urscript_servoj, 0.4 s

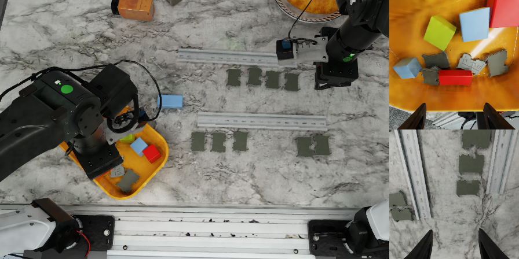R joints 10 102 81 -67 -7 -76, 325 -227 99, 1 11 -99, 100 -7 1, 54. L joints -34 76 52 -75 -9 20, 154 231 90, -3 21 -98, -82 -56 -10, 70. Camera 7 -6 712, 30 6 -95, 2 -100 -5
servoj([0.1672, 1.7748, 1.4149, -1.1709, -0.1211, -1.3237]) # right
rq_move(105) # right
servoj([-0.5986, 1.3229, 0.9140, -1.3066, -0.1589, 0.3494]) # left
rq_move(61) # left

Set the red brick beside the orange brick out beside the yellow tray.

servoj([-0.5757, 1.3329, 0.8035, -1.1760, -0.1605, 0.3794]) # left
rq_move(60) # left
